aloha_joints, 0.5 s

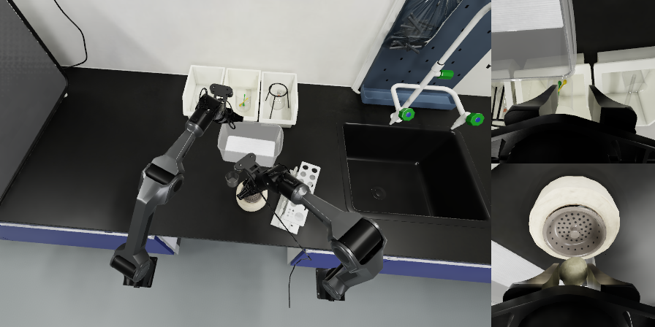R joints 42 99 -68 5 40 -5, 294 -28 96, 32 31 -90, -70 72 0, 32. L joints -24 136 -136 9 64 -18, 550 94 147, 60 -10 -79, 17 99 0, 36. Camera -98 -20 922, 50 2 -87, 6 -100 2
[-0.416, 2.381, -2.369, 0.162, 1.121, -0.306, 0.42, 0.740, 1.730, -1.181, 0.083, 0.690, -0.079, 0.37]

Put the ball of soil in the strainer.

[-0.416, 2.381, -2.369, 0.162, 1.121, -0.306, 0.41, 0.749, 1.791, -1.130, 0.083, 0.622, -0.075, 0.32]
